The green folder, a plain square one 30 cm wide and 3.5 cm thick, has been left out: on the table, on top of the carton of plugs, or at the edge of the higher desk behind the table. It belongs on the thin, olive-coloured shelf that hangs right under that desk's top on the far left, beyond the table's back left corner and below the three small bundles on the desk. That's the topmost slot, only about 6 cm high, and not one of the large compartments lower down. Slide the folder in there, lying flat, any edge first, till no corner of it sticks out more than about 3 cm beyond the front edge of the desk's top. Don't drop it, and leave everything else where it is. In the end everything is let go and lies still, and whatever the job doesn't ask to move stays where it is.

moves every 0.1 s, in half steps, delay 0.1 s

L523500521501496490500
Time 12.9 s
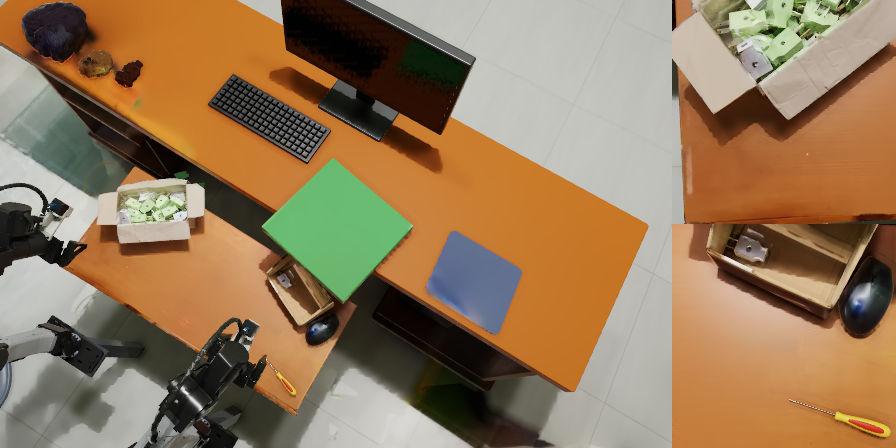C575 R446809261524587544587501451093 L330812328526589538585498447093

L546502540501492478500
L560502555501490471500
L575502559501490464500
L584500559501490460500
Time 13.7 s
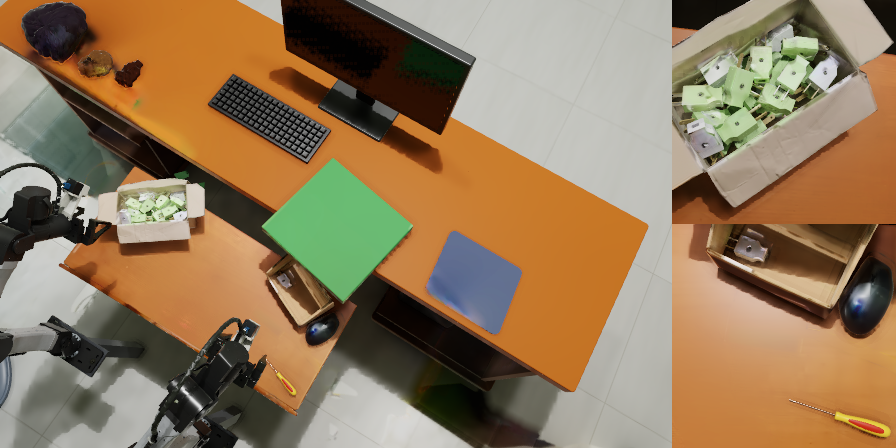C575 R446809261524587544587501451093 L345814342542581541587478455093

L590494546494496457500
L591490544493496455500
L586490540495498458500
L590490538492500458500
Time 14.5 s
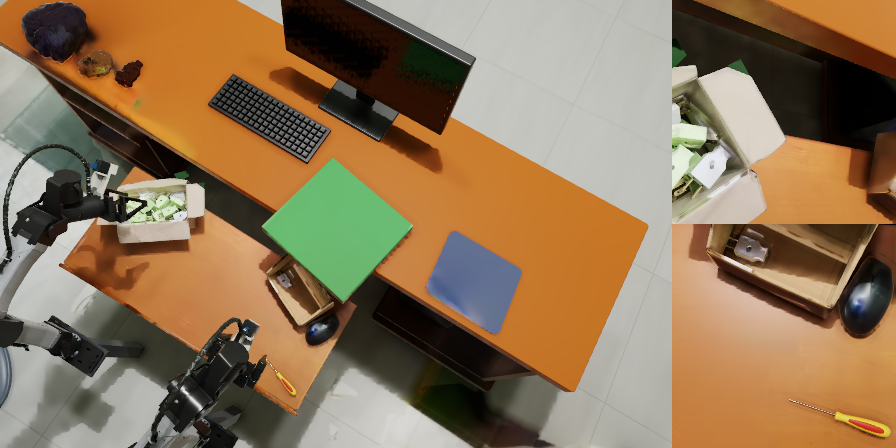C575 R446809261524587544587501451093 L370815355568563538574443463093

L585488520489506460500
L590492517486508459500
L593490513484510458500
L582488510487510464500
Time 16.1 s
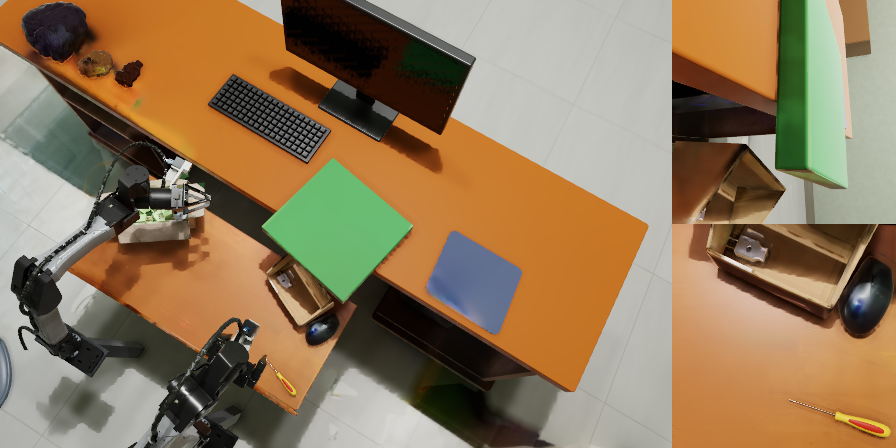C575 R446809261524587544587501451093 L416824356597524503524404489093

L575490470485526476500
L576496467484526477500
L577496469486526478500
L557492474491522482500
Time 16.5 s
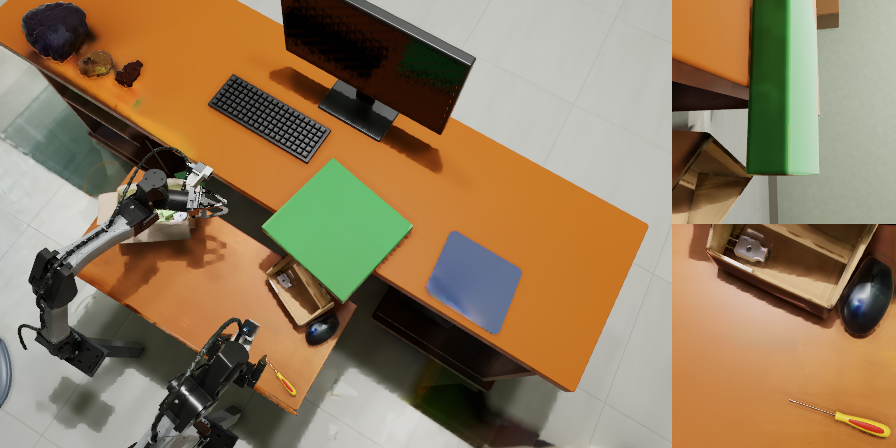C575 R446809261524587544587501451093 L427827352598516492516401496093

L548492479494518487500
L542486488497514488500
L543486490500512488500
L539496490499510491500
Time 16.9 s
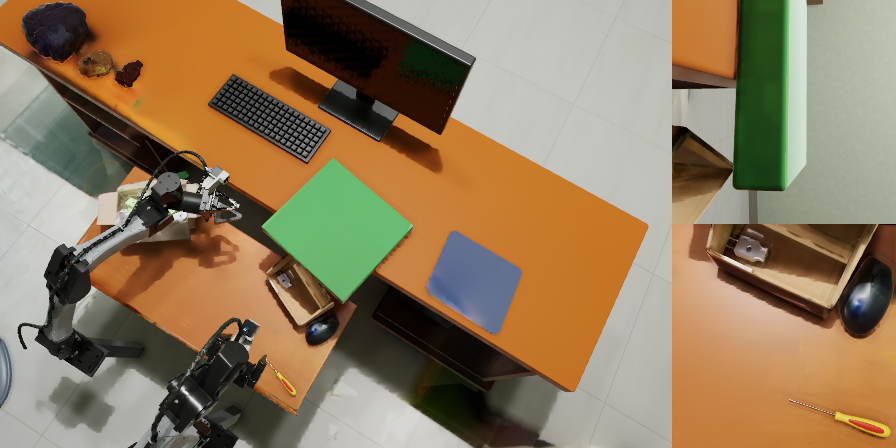C575 R446809261524587544587501451093 L434829350598511485511401501093

L535502488499510494500
L530500488500508493500
L525498491500508493500
L524496492503508493500
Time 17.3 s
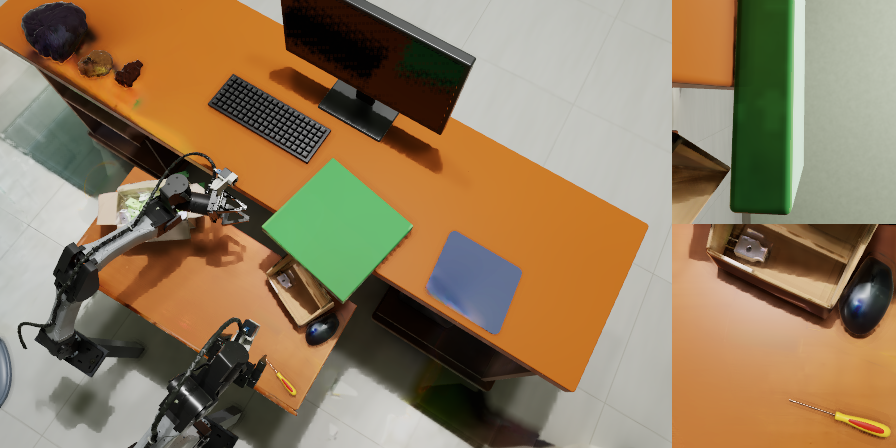C575 R446809261524587544587501451093 L439831349598509482510401504093

L524496492503508493500
L524496492503508493500
L518496491501508494500
L514496492502506496500
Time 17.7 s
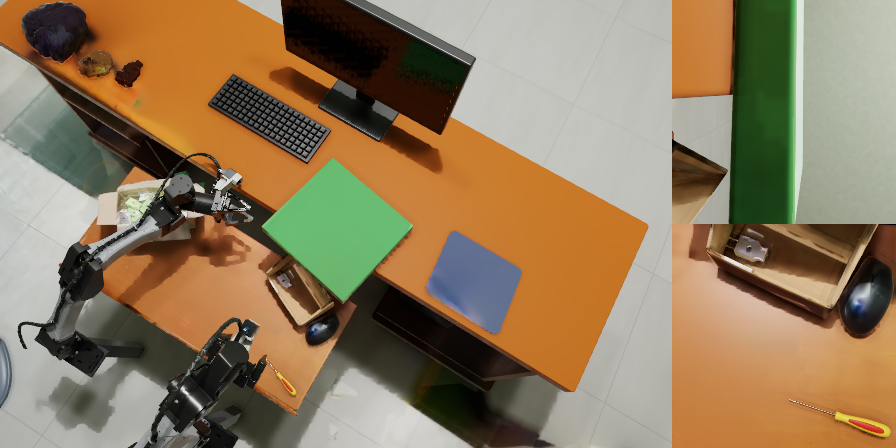C575 R446809261524587544587501451093 L441831349598508481509400504093

L509494492502506496500
L507492493504506495500
L507492493504506495500
L507492493504506495500
L507494493502504496500
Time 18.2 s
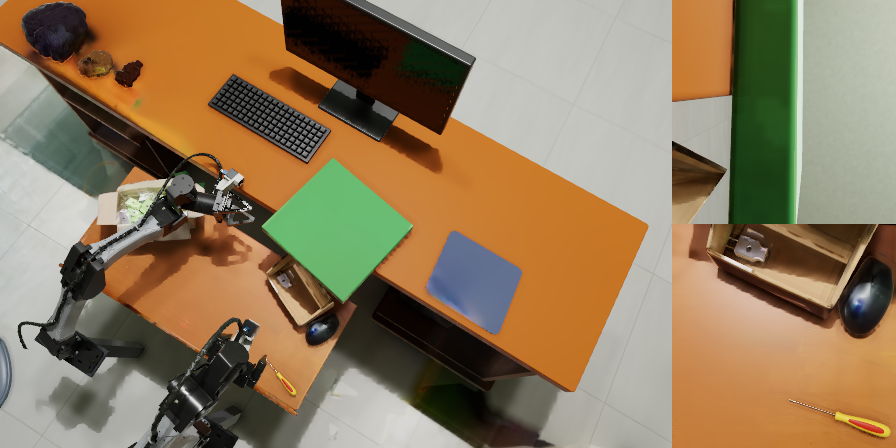C575 R446809261524587544587501451093 L442831349598507479508400503093

L504496495
L502500496
hold
hold
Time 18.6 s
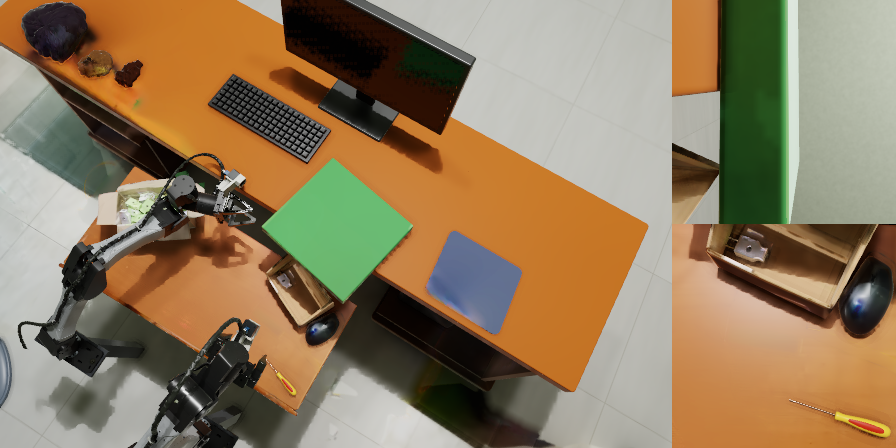C575 R446809261524587544587501451093 L443831348597506478507400503093

hold
L516498492
L532496483
L547496478
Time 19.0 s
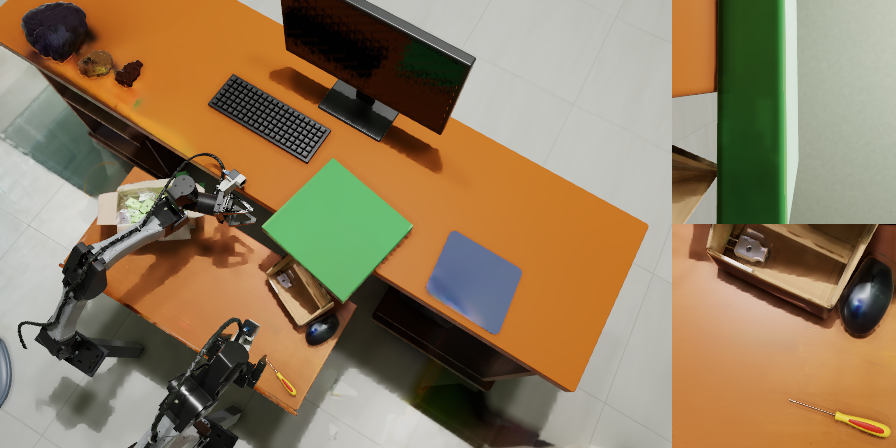C575 R446809261524587544587501451093 L444830347597505477506400502093

L555502478
L554508488498496504500
L547514499494492506500
L536518506494492506500
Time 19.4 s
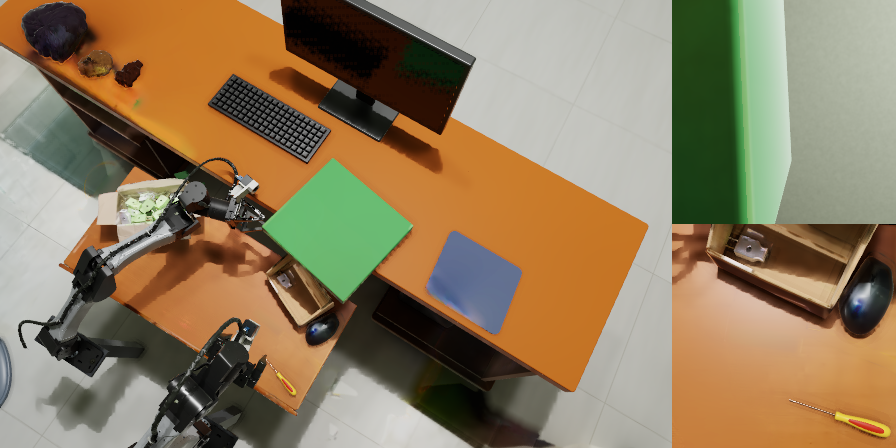C575 R446809261524587544587501451093 L453829342597504474504400500093

L521516508495492508500
L519514507495492508500
L519512507495492508500
L520512506496494505500
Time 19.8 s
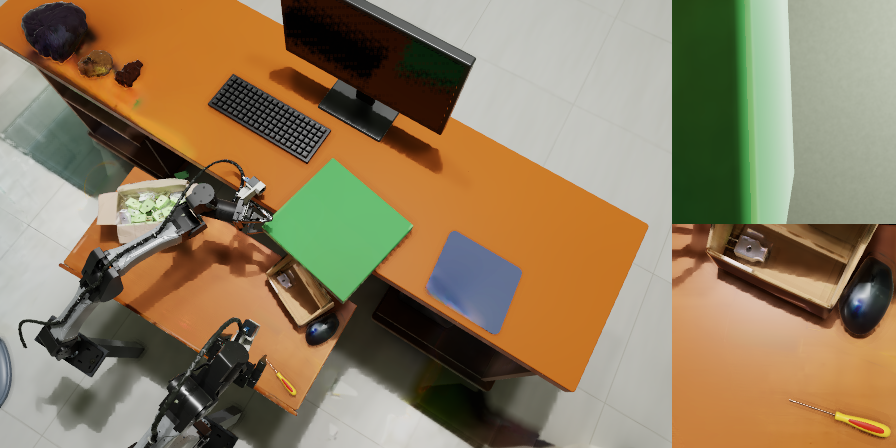C575 R446809261524587544587501451093 L457829342597504476504400501093

L520514502496494505500
L518518503494494506500
L518516503495494508500
L515512505497494507500
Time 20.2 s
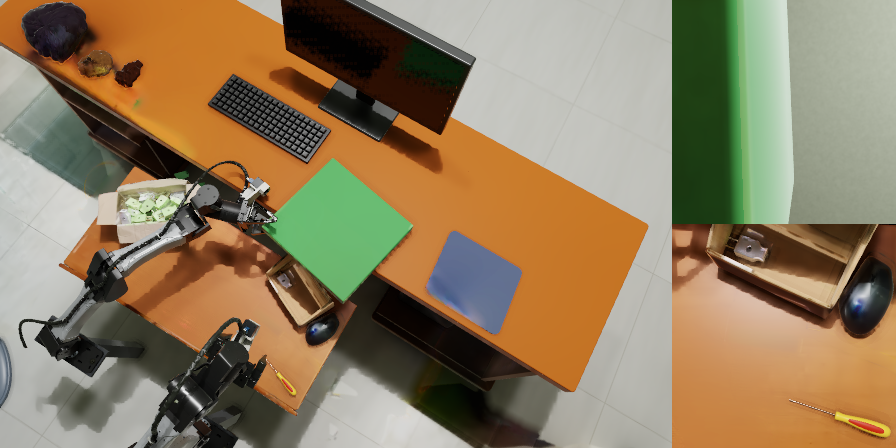C575 R446809261524587544587501451093 L460829341597504476504400501093

L509510506497494507500
L504512507497494507500
L503514508496496505500
L503514508498496504500
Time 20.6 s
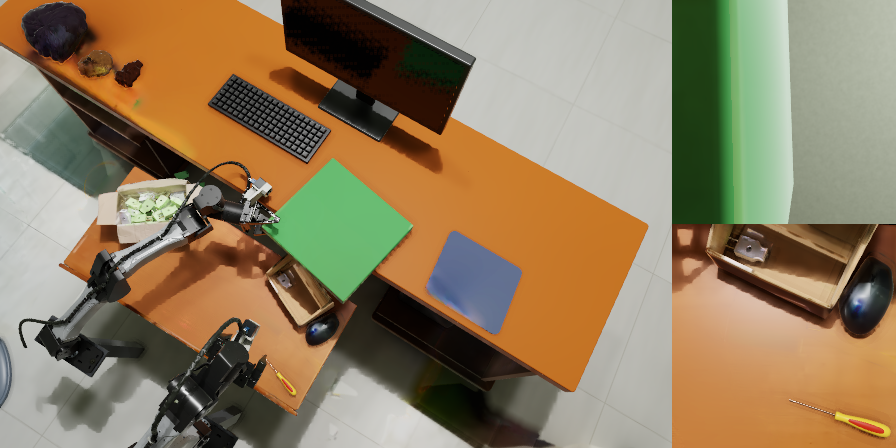C575 R446809261524587544587501451093 L461829341597504476505400501093

L503512508498496504500
L501510506498496504500
L500504504
hold
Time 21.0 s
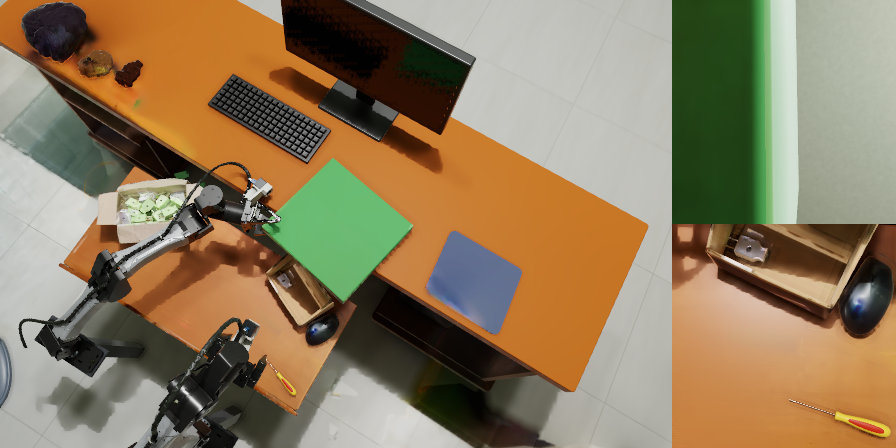C575 R446809261524587544587501451093 L461831341597506477507400502093

hold
hold
hold
L500498500500500500460
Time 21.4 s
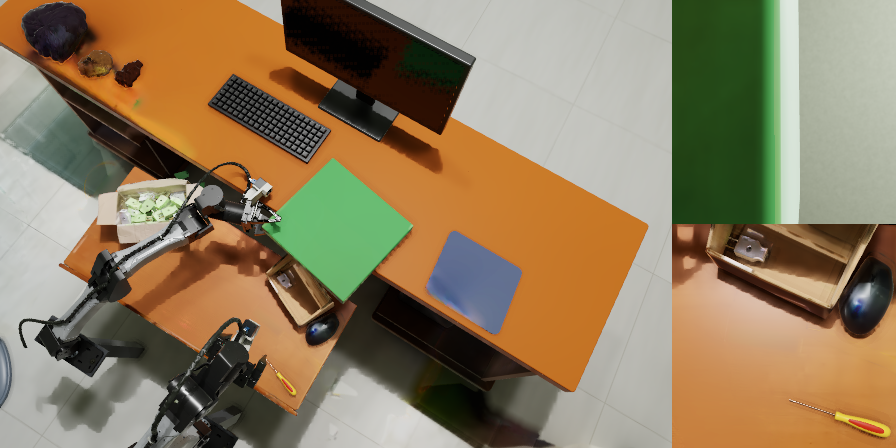C575 R446809261524587544587501451093 L461831342597506478507400503093

L500498500500500500460
L500498500500500500460
L499486498502500496460
L497476499506500494460
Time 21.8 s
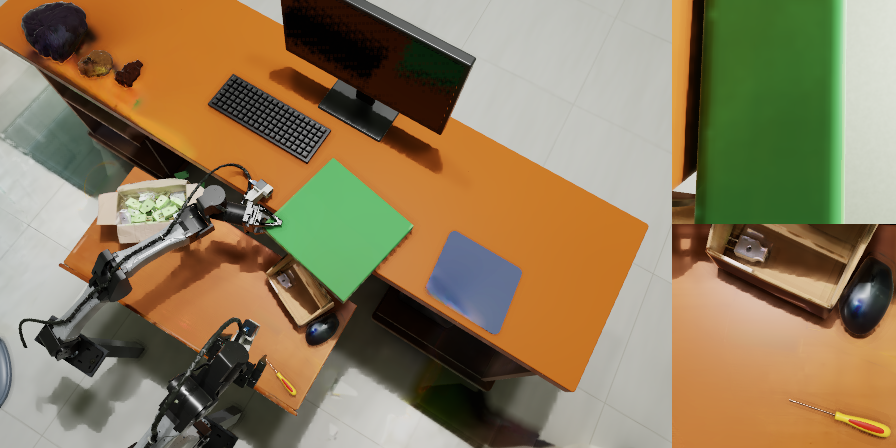C575 R446809261524587544587501451093 L461834342597508478509401505041

L497478499504500495465
L497480499502500496465
L497480499502500496465
L497482499
L497482499
L497482499
L497482499
L497482499
L497484499
L499484498
L499484498
L495458496502500492490
L492430495502500487490
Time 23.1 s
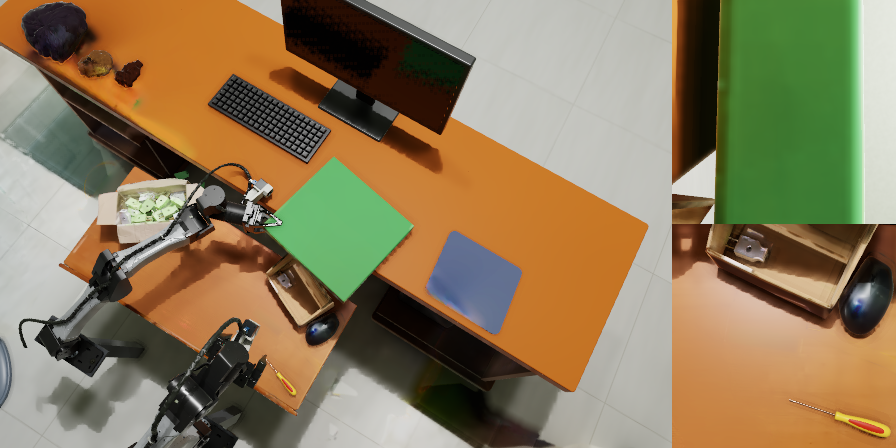C575 R446809261524587544587501451093 L461834342597507478509400504035

L489406493502500485490
L486386490505500478490
L481368484509500476490
L475356478510500475490
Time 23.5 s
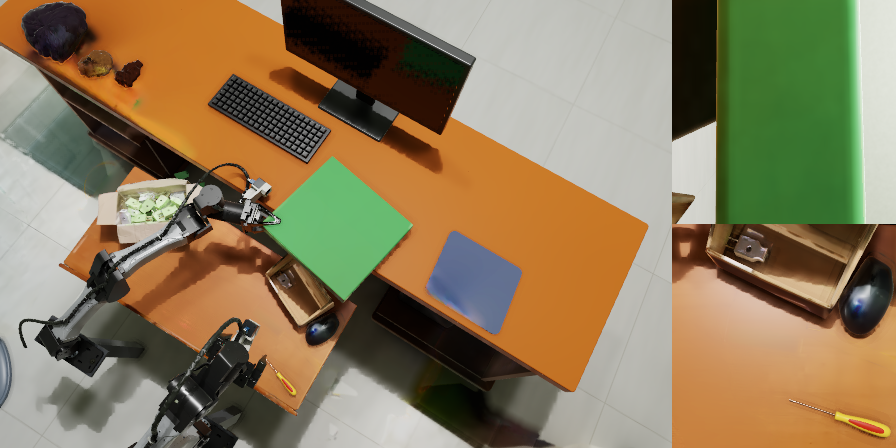C575 R446809261524587544587501451093 L461829342598506479508401509035

L468338475516500473490
L473348479520502471490
L471336476523502469490
L477364479524502471490
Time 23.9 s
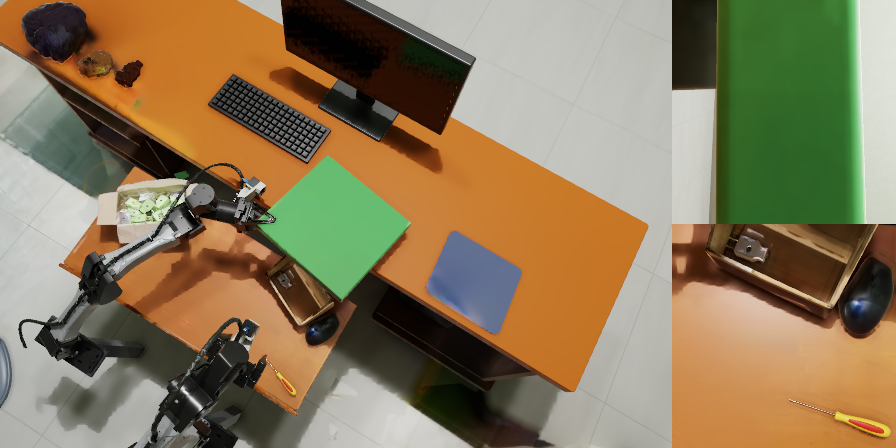C575 R446809261524587544587501451093 L458819340598504480507401513035

L482388483522502475490
L486408485520502476490
L488422489520502478490
L491424489520502478490
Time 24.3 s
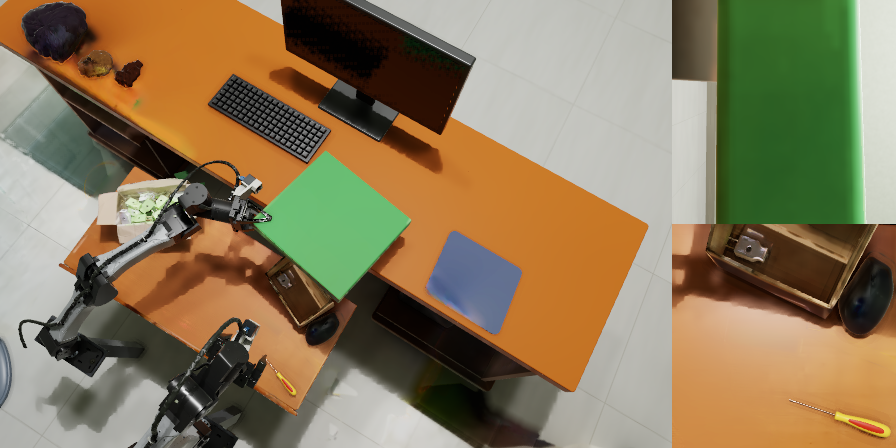C575 R446809261524587544587501451093 L457814339598503480506401512035

L489422490520502478490
L489422490521502477490
L491424489520502478490
L491430489520502478490
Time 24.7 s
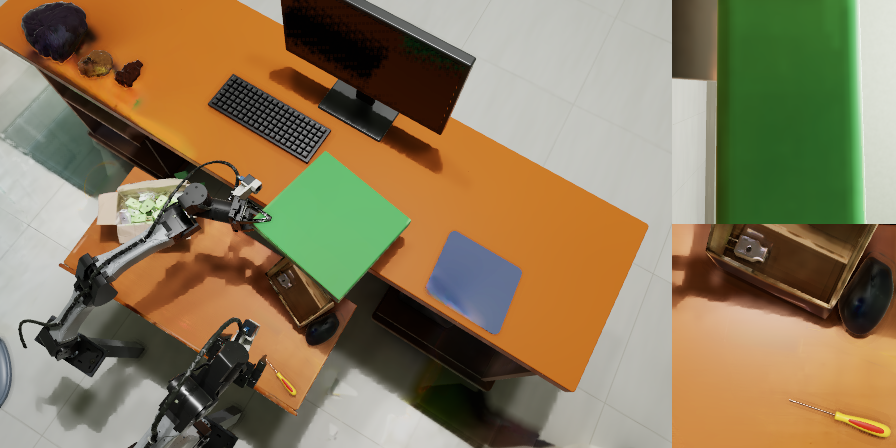C575 R446809261524587544587501451093 L457812339598502480504401511035

L495442492516502481490
L497462495512502485490
L500484500507500493490
L502506503
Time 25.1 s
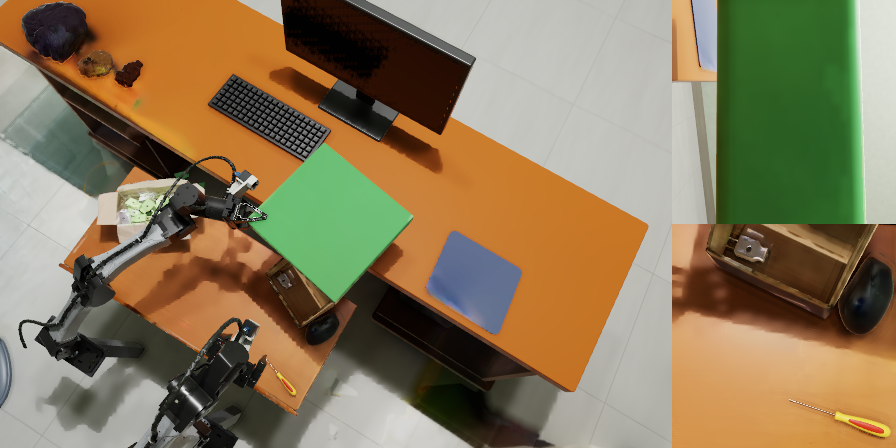C575 R446809261524587544587501451093 L456803337597494478495400503035

L504520507496498505490
L505524508494498506490
L505524508494498506490
L497520507494496506490
L490516506494494506490
L473512505494490506490
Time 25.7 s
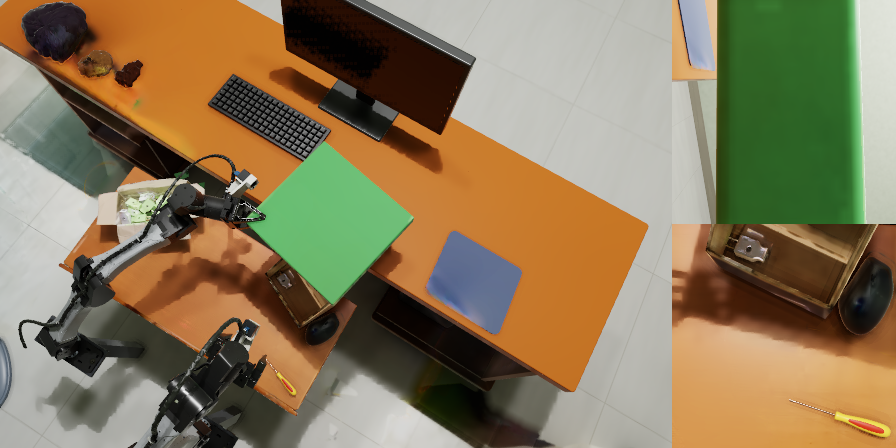C575 R446809261524587544587501451093 L455802337597494477494400501035

L460500504495486503490
L447482505500482500490
L437466509504478495490
L427460512506476491490
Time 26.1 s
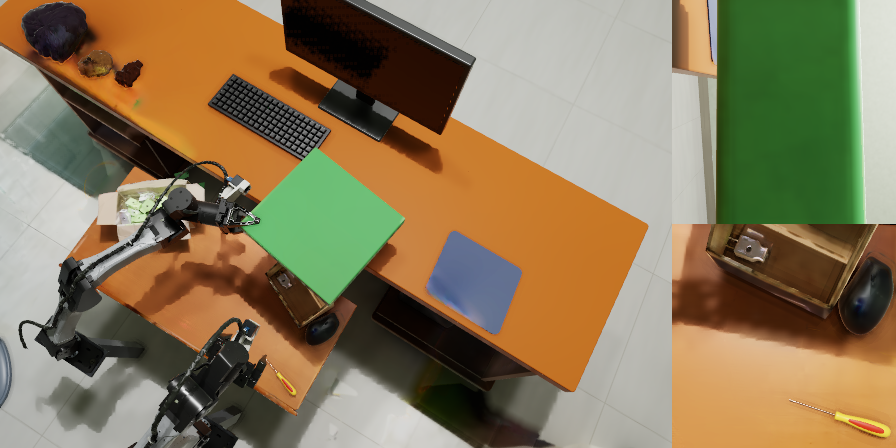C575 R446809261524587544587501451093 L450805335598499482500400507035

L423462513508474490490
L419470513506472491490
L417478514506470494490
L414486513504468495490
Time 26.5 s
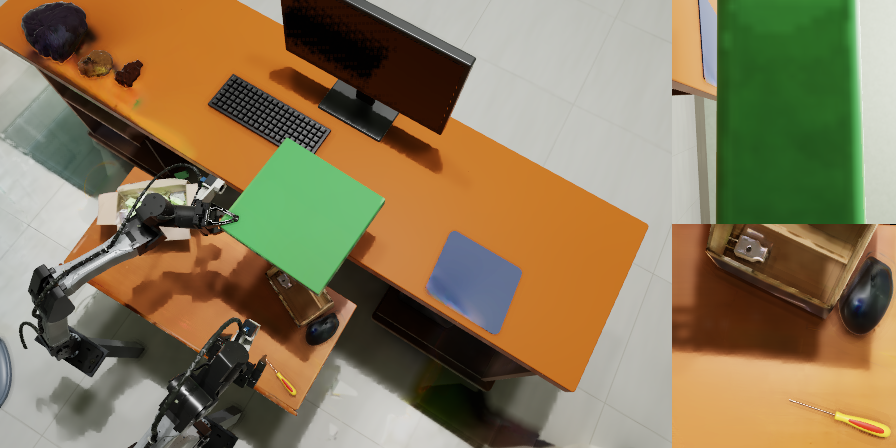C575 R446809261524587544587501451093 L437799335600497494498400505035

L412490514504468495490
L434494515504474495490
L433494518504474495490
L428496517506472494490
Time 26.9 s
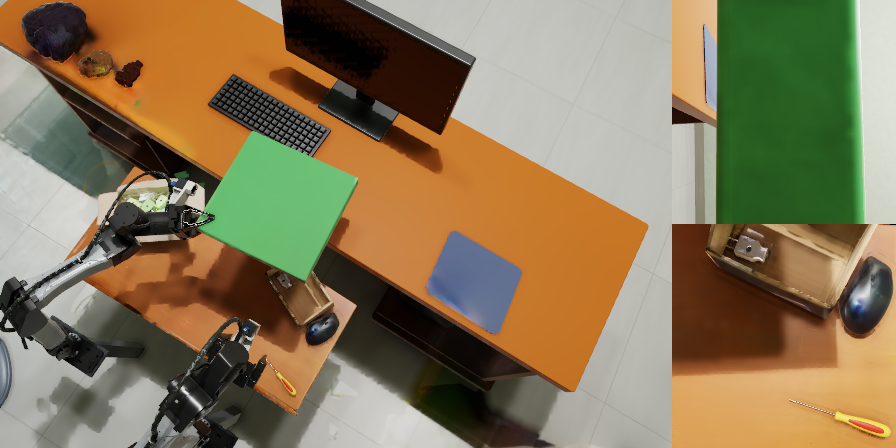C575 R446809261524587544587501451093 L423796336600497509496400504035

L429502514505472497490
L421500516503470498490
L417496519505468497490
L410502518503466498490
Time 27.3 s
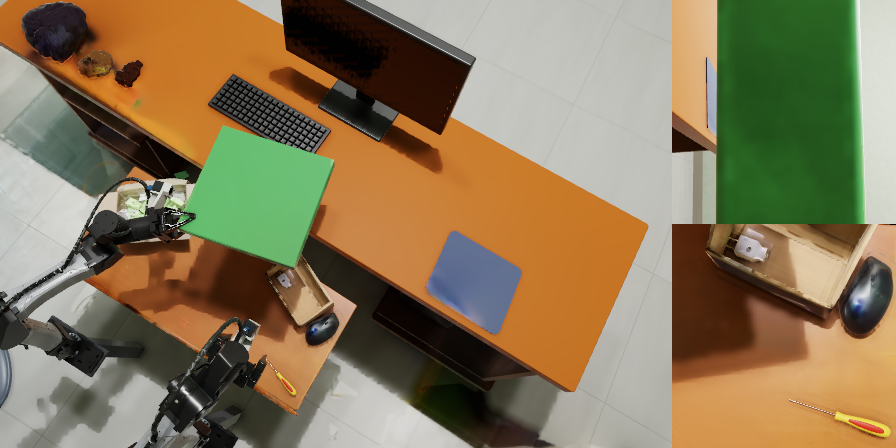C575 R446809261524587544587501451093 L412795336598497521496400503035

L407508520503466498490
L408512522502466499490
L410518523500466500490
L440522521498474501490
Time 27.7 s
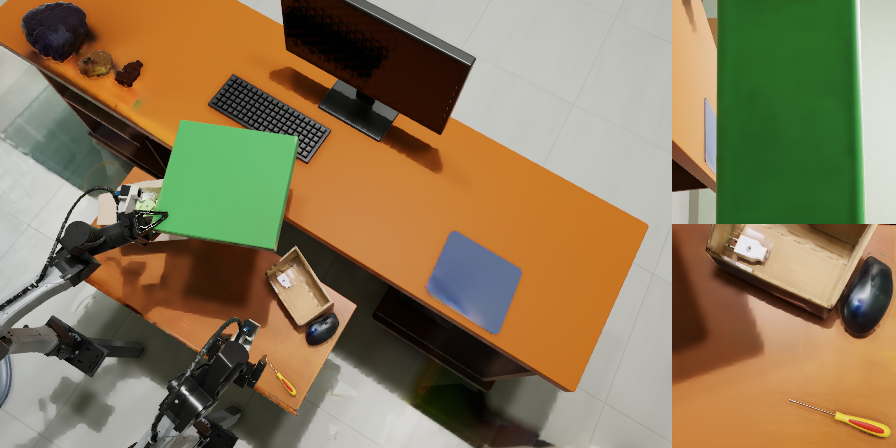C575 R446809261524587544587501451093 L397792336593494536494400500035

L440524521497474502490
L436530521497474502490
L419536522495470503490
L439534524495476503490
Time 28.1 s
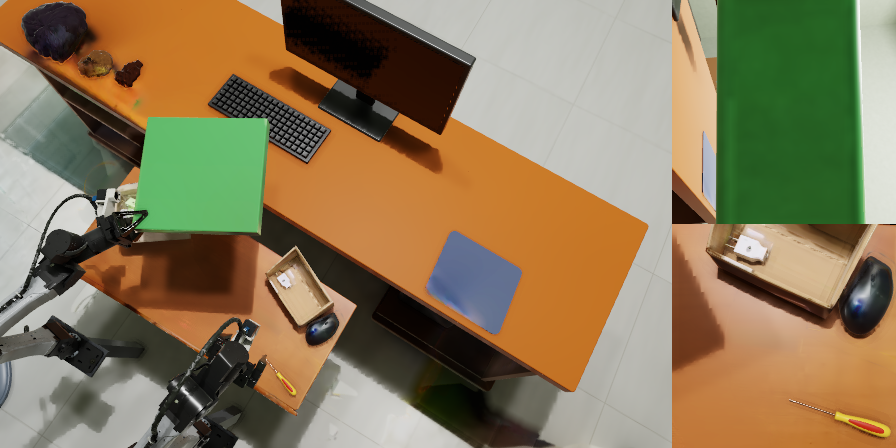C575 R446809261524587544587501451093 L383791337587493549493400498035

L437532527495474503490
L433532525495474503490
L420538524495472503490
L441536523495478503490
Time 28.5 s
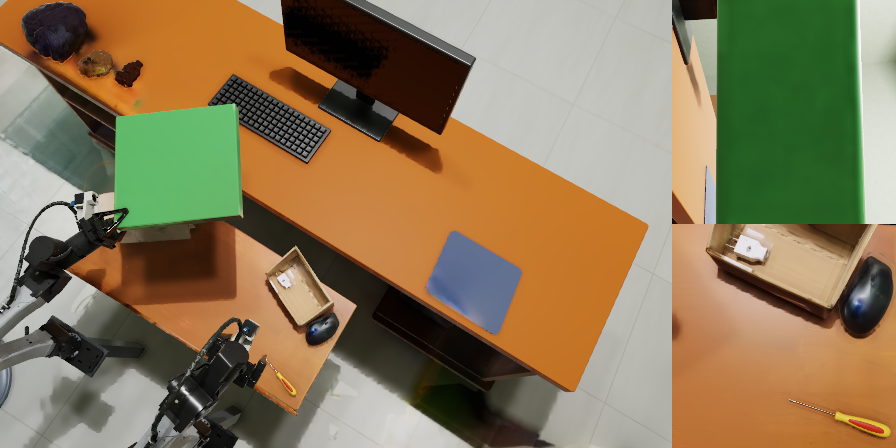C575 R446809261524587544587501451093 L373791338581492559493400497035

L440534525495476503490
L436536526495476503490
L422542525493474504490
L442540524493480504490
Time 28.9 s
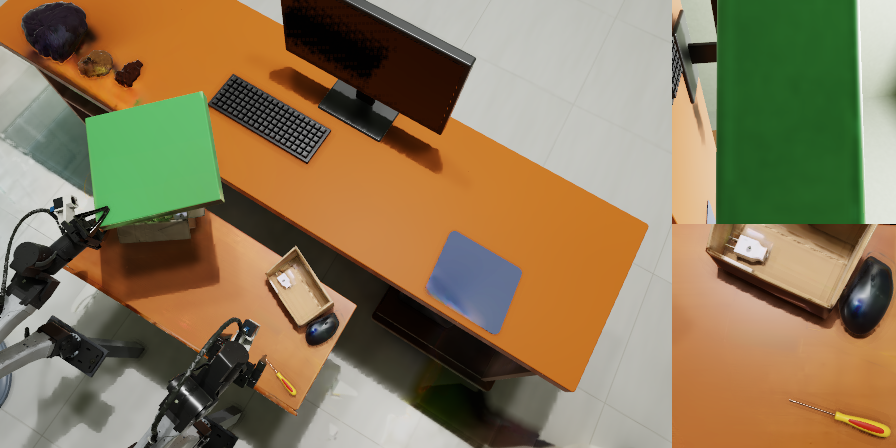C575 R446809261524587544587501451093 L359792340571492570493400496035

L441540527493480504490
L439542526493480504490
L426546525493478504490
L444542523493482504490
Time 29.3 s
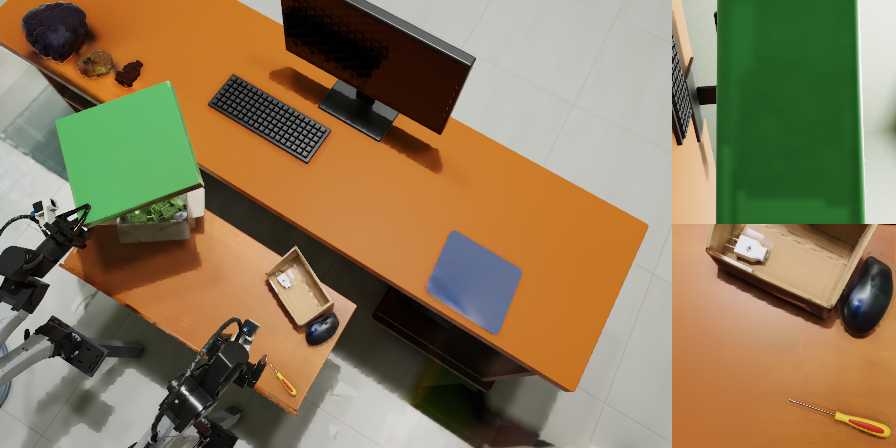C575 R446809261524587544587501451093 L349792342563492577494400495035

L445542525495484503490
L441544527495484503490
L431548529495482503490
L448540526494486501490
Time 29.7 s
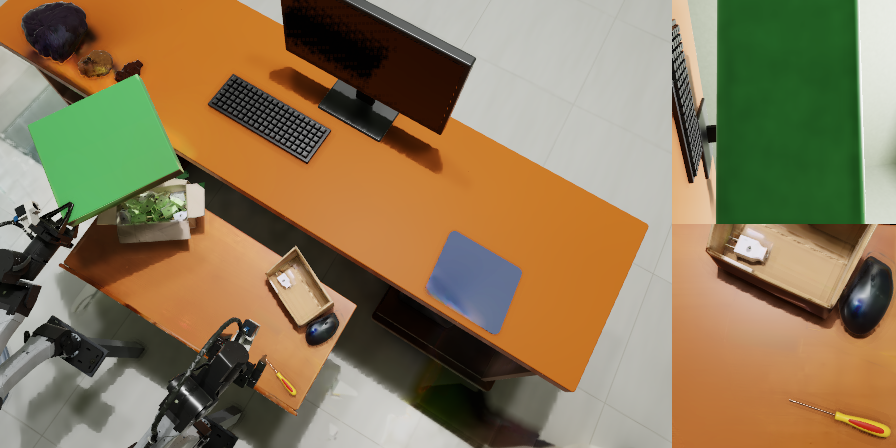C575 R446809261524587544587501451093 L336795344552493585495400495035

L446536527496486500490
L443538526497486502490
L433542528497486502490
L448536526498488501490
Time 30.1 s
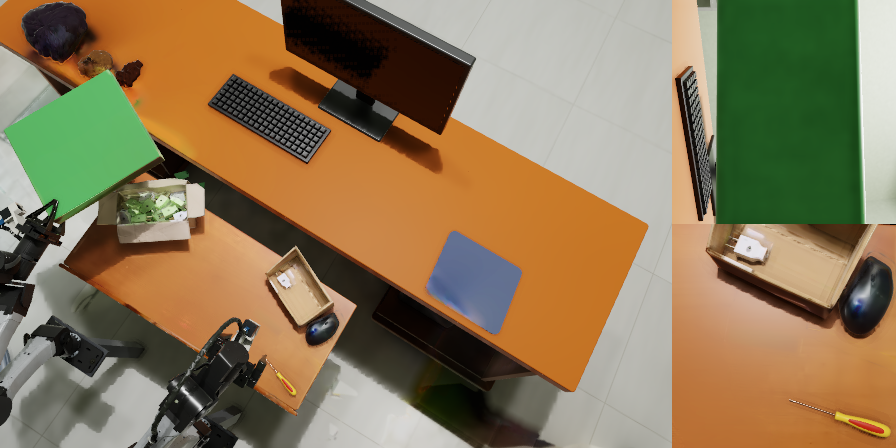C575 R446809261524587544587501451093 L326798346544495590496400496035

L447534528500488500490
L444532530503490501490
L433534532503488501490
L448530530503492501490
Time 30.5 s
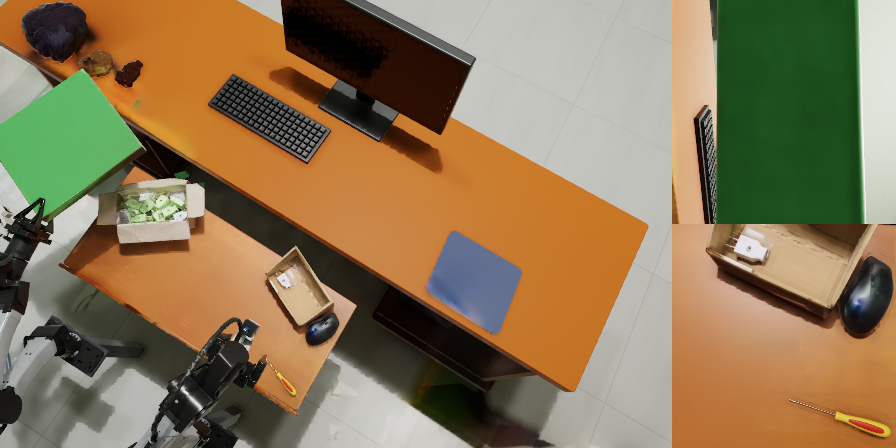C575 R446809261524587544587501451093 L315801349534496594497400497035

L447538533500490500490
L445542537500492500490
L435548540498490501490
L450542533498494501490
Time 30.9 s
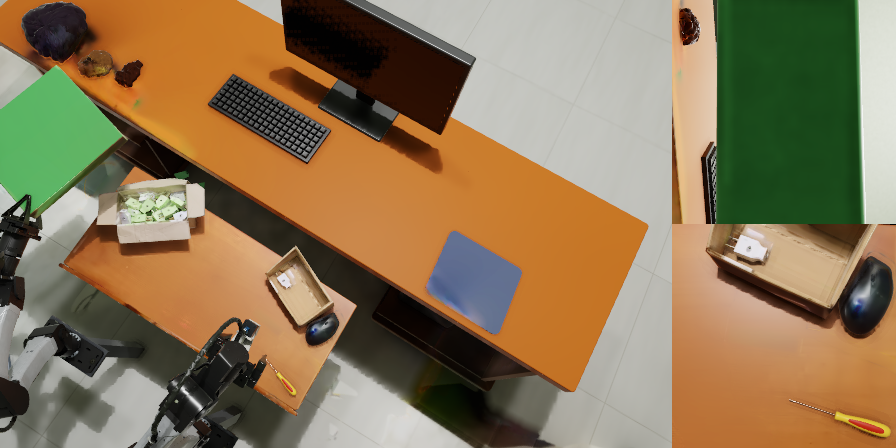C575 R446809261524587544587501451093 L303805352525496597497400497035

L447546533498492501490
L444548535499492503490
L435554540500492504490
L449548532499494503490
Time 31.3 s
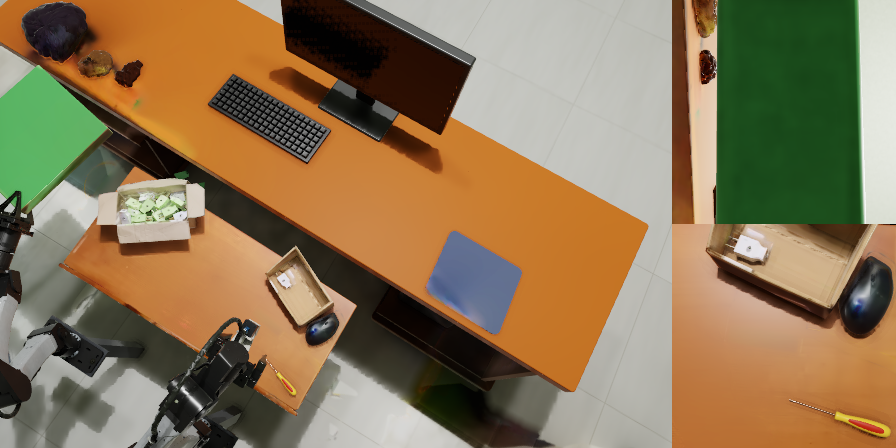C575 R446809261524587544587501451093 L294810356518498598497400498035

L449554532499494503490
L450556533502494503490
L440562540502494503490
L454552529500494504490
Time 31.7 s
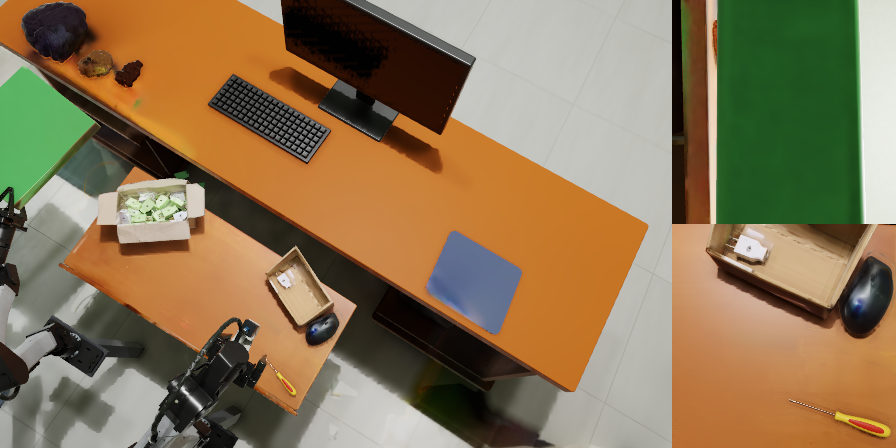C575 R446809261524587544587501451093 L286815360513499599498400500035

L454556529499494503490
L456558532500496504490
L452562537503496505490
L447572540500496504490
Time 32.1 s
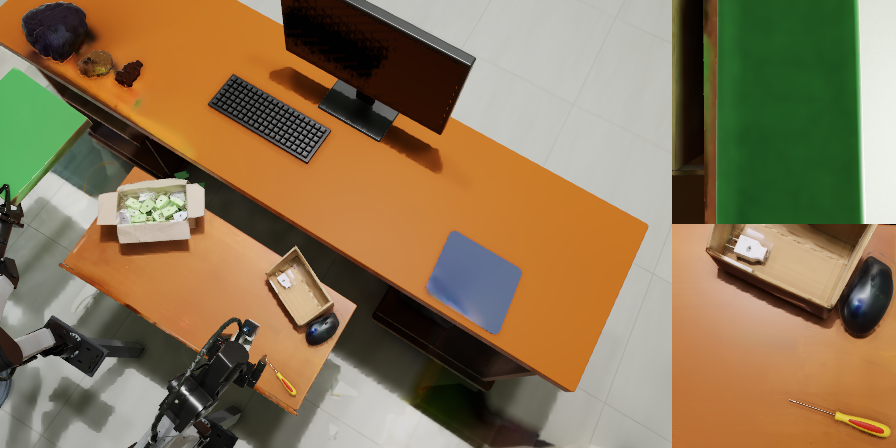C575 R446809261524587544587501451093 L277824365508501600498400502035

L447572540500496504490
L458554535504498507490
L462550538507500507490
L467546542510500508490
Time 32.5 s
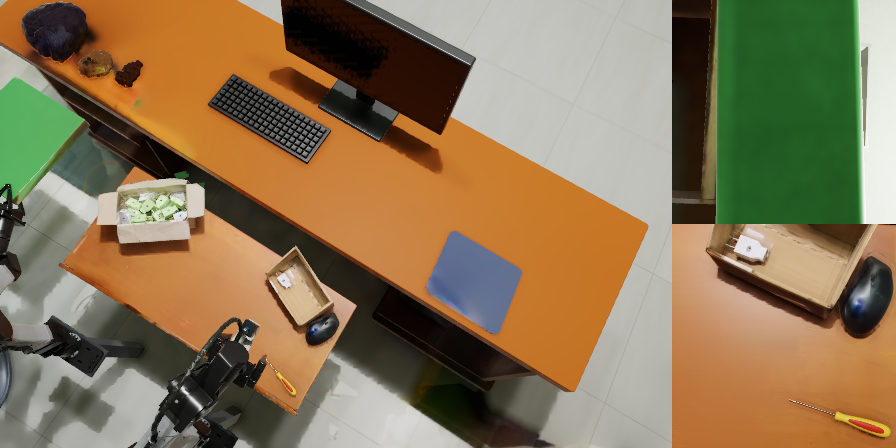C575 R446809261524587544587501451093 L270837370504508600496400508035

L470536540511500510490
L474546537510500508490
L477552535508500509490
L477556535507500507490
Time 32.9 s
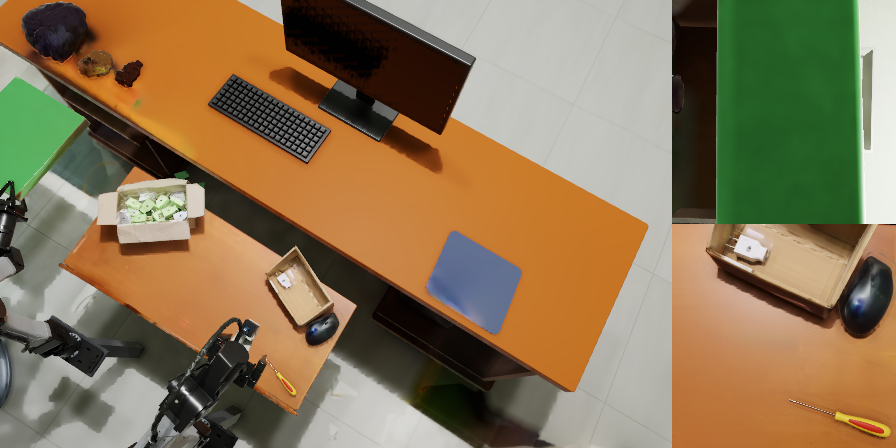C575 R446809261524587544587501451093 L266843375504507600498400507035

L484542524506500506490
L490536518506500506490
L493532516507502507490
L496532519507502507490
